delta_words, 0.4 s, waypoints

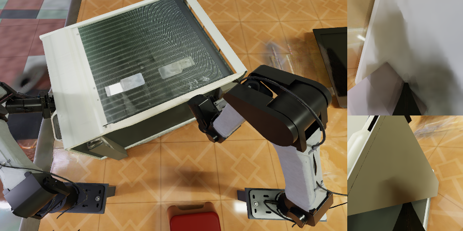R 156 637 317, 28 52 81, 57 58 -58, 0. L -491 693 322, 82 50 29, 18 -69 70, 0. Camera 887, -1 93 36, 100 1 0

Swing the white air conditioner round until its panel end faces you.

R right 30 up 8 away 6 tipnear 1 ccw 2 L right 25 down 10 near 15 tipnear 5 cw 3 tipright 2
